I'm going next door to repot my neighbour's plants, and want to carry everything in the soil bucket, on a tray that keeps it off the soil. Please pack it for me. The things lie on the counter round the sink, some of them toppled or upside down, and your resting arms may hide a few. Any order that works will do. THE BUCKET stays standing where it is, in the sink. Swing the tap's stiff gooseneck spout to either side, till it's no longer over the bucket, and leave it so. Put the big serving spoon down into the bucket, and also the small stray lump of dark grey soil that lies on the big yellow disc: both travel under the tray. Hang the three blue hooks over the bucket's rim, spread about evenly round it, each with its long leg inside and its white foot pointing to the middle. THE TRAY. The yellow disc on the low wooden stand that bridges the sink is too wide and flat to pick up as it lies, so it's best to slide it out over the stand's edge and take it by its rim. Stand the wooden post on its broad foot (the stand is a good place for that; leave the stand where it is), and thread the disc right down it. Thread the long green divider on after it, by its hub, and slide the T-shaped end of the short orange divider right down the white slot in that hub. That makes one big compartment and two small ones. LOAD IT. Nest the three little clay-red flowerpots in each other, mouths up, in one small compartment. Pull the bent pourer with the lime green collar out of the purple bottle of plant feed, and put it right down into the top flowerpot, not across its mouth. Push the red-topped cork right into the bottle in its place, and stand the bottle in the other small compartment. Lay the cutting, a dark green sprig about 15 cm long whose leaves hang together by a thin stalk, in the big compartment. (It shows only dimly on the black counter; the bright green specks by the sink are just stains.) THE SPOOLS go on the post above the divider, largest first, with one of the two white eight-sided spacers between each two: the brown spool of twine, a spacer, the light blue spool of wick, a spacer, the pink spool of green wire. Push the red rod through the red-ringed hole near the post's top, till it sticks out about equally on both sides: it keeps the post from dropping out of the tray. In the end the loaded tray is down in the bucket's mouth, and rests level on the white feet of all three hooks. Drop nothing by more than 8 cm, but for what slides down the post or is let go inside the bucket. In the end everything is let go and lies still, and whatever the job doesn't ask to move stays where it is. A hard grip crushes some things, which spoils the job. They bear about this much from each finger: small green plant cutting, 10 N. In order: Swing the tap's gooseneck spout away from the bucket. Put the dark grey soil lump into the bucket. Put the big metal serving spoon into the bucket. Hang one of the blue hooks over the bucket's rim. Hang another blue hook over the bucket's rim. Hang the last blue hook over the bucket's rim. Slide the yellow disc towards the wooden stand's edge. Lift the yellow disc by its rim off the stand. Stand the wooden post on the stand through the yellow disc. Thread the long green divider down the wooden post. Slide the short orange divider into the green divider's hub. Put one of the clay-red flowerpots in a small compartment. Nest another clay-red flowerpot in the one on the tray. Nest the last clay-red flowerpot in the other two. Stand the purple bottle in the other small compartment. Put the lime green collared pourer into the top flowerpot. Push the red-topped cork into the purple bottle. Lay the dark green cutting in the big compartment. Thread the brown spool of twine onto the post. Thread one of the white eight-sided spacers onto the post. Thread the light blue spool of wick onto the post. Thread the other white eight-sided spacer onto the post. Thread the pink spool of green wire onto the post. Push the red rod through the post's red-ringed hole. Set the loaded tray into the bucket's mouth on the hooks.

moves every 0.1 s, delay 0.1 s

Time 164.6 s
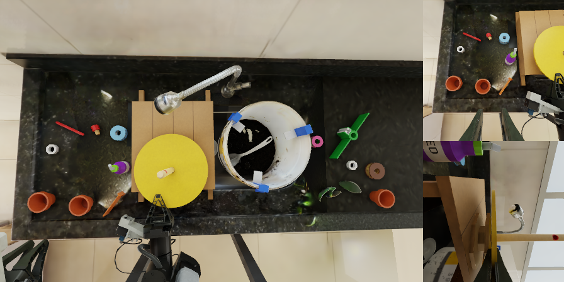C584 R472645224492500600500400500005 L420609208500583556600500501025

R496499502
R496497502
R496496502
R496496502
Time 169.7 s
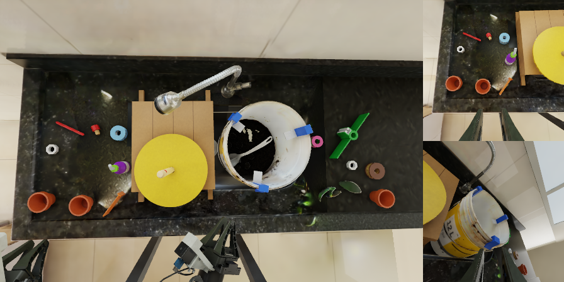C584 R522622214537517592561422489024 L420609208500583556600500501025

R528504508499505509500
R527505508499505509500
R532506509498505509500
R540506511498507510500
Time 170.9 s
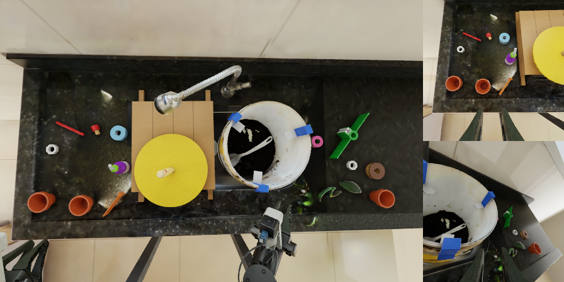C584 R558624222550533580579444474024 L420609208500583556600500501025

R521503521500503510500
R519504523501502510500
R523506524502503511500
R531508526503505513500
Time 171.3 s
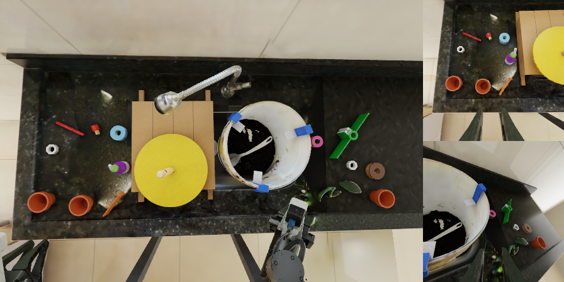C584 R568627226552539576582453468024 L420609208500583556600500501025

R522506523502503510500
R521508524502503510500
R524511526501504511500
R530514528501505512500
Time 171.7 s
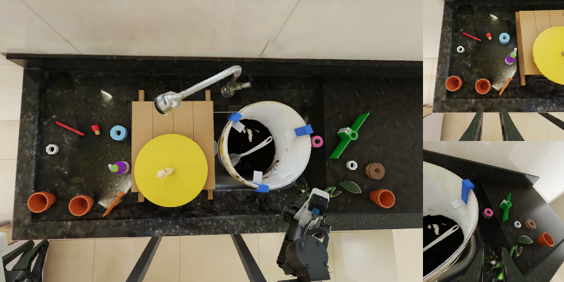C584 R578631230553544573584463461024 L420609208500583556600500501025

R523511524501504510500
R522513523500503510500
R526516524500504511500
R532521525498506512500
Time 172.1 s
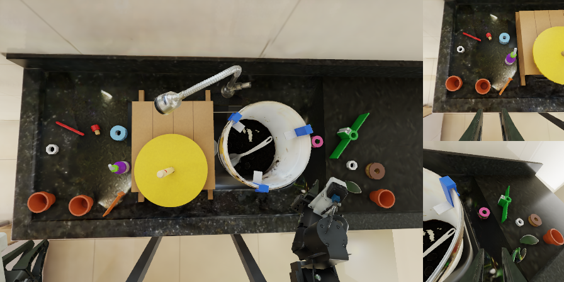C584 R587635235553550569585472456024 L420609208500583556600500501025

R524519521498504510500
R524518522499504510500
R527518524500505510500
R534521526499506512500
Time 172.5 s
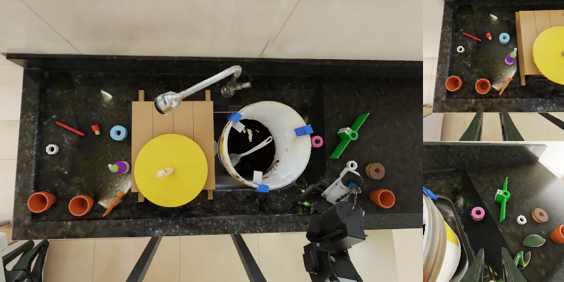C584 R597641239551557564584480450024 L420609208500583556600500501025

R527518521499505510500
R527518521500505510500
R529520523500505510500
R532523523500506511500
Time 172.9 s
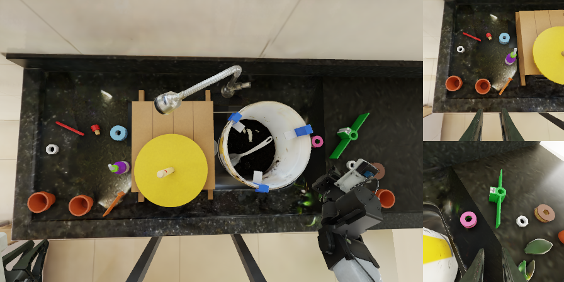C584 R606647244549563560582488445024 L420609208500583556600500501025

R527521520500505510500
R520519519500504508500
R515517519500502506500
R513517518500502505500
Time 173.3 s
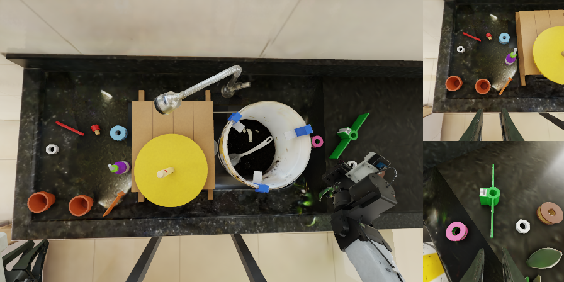C584 R614651248547568557580495440024 L420609208500583556600500501025

R512517515500501504500
R512515513499501503500
R511514511499501503500
R510513511
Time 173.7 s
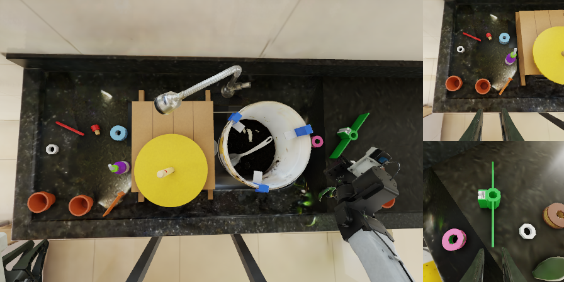C584 R616654251545570556579498439024 L420609208500583556600500501025

R510513511499501502500
R509513509
R508513509
R506512508
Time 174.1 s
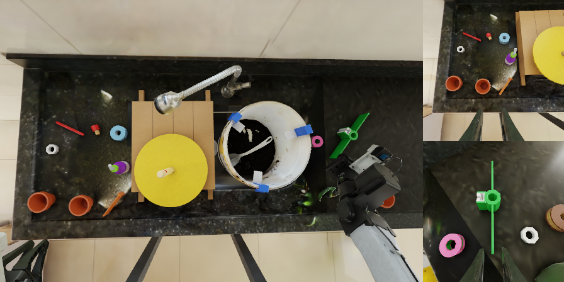C584 R617655252544570556579499438024 L420609208500583556600500501025

R505512507
R505510506
R505509507
R505509507
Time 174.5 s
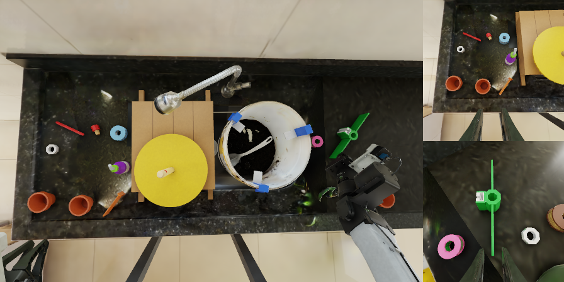C584 R617656252544570556579499438024 L420609208500583556600500501025

R505509506
R504508503
R503504502
R502500502
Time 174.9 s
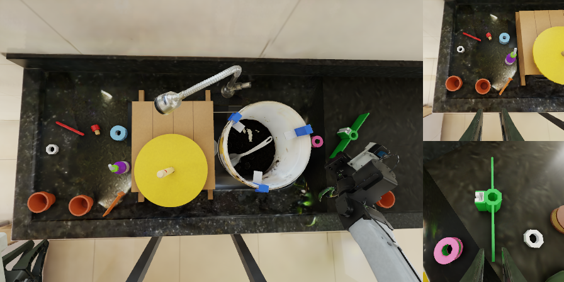C584 R618658254544571555579499438024 L420609208500583556600500501025

R501500501
hold
hold
hold
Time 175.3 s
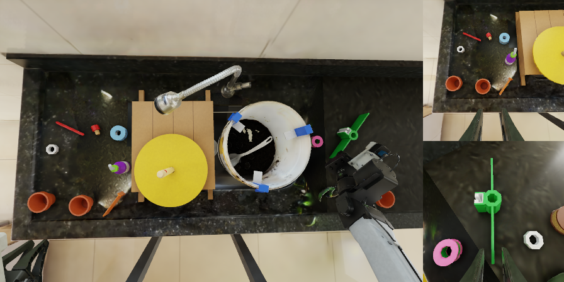C584 R619658254544571555578499438024 L420609208500583556600500501025

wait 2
R504505505501499500500
R506510509
R506511509
R504510508
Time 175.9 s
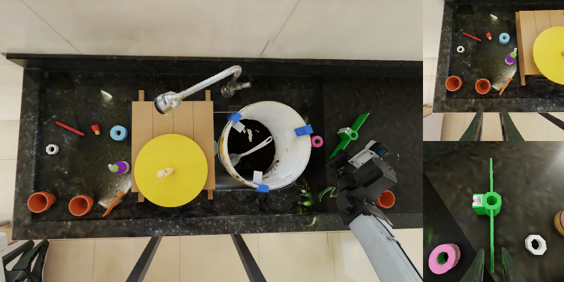C584 R620661256544571555578500438024 L420609208500583556600500501025

R504506509
R504505508
R504505507
R503505506
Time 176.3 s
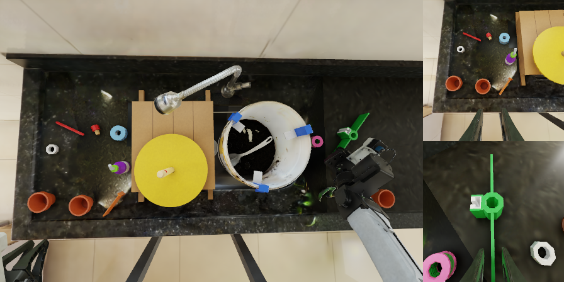C584 R622664258544571555578500438024 L420609208500583556600500501025

R503504506
R504504506
R503503505
R502501503
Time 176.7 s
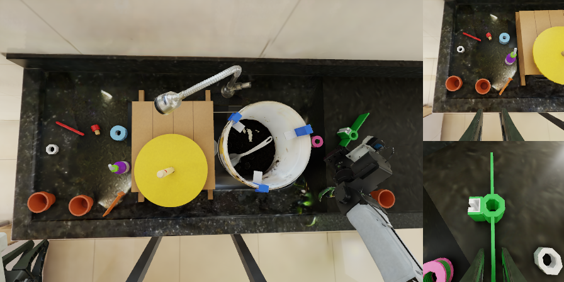C584 R623666259544571555578500438024 L420609208500583556600500501025

hold
hold
hold
R500499501500499499476
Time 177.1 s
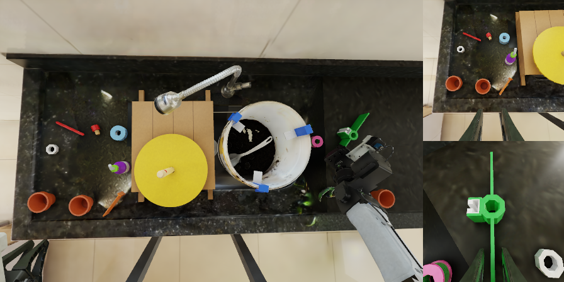C584 R623666260544571555579500438024 L420609208500583556600500501025

R500500501500499500476
R500500501500499500494
hold
hold
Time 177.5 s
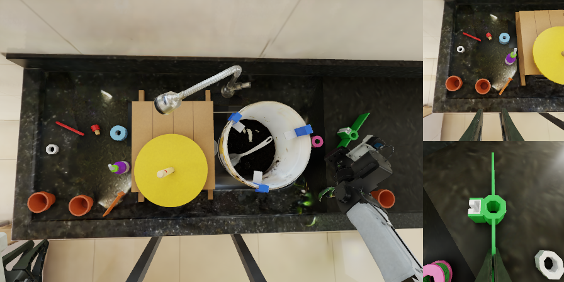C584 R623666260543571556579500439003 L420609208500583556600500501025

hold
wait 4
R495478502501499500497
R491456504502498499497
R476446498501491499497
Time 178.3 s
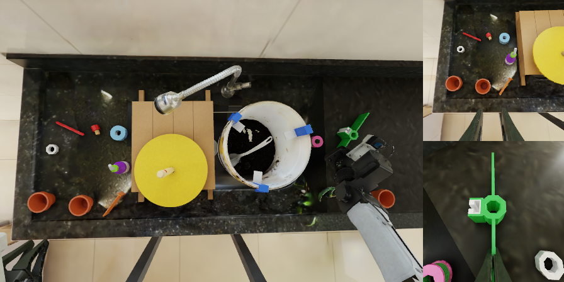C584 R623665259542573554579499439004 L420609208500583556600500501025

R464438494502485499497
R453434493502478499497
R446438490501474499497
R448437493503473499497
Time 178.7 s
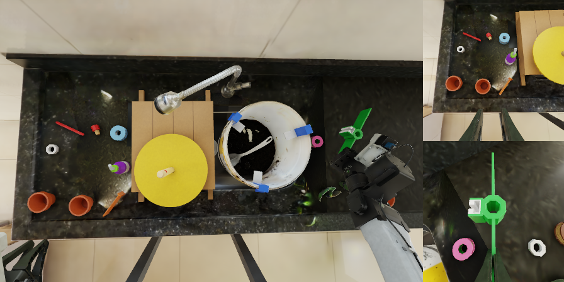C584 R613647258532573560588500453004 L420609208500583556600500501025

R450433495504473498497
R447434495504472498497
R444434495504470498497
R441437495505470498497
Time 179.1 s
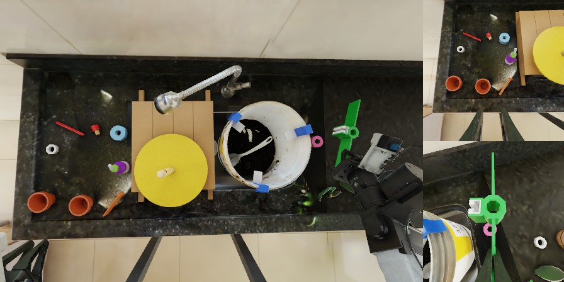C584 R598632255514575565597501478004 L420609208500583556600500501025

R439437495507470498497
R441449492507473498497
R445461490506475499497
R449471487504478500497
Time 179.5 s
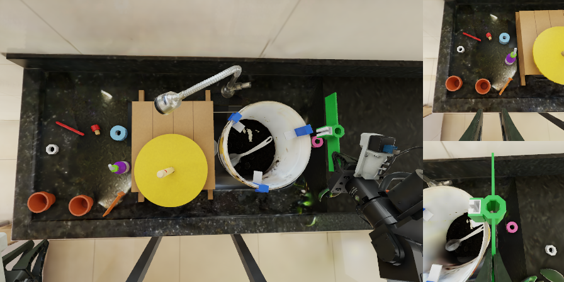C584 R582619253496573568600501505004 L420609208500583556600500501025

R450476486503479500497
R448476485504480500497
R448476485505480500497
R462480487504486500497
